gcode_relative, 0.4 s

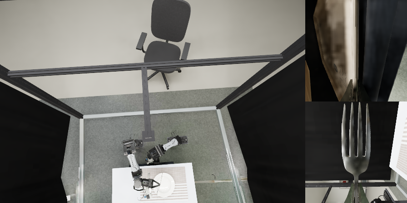R 363 -4 269, 21 98 -3, 3 -4 -100, 6. L 241 -7 -126, 81 -4 -59, -59 -1 -81, 8. Camera 144 -39 1758, -32 2 -95, 7 100 0

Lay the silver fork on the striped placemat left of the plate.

T1 G91 G1 X5.5 Y-4.1 Z-9.9 A0.8 B0.9 C0.4 S0.0
T2 G91 G1 X0.0 Y0.3 Z-0.1 A0.0 B0.0 C0.3 S1.3
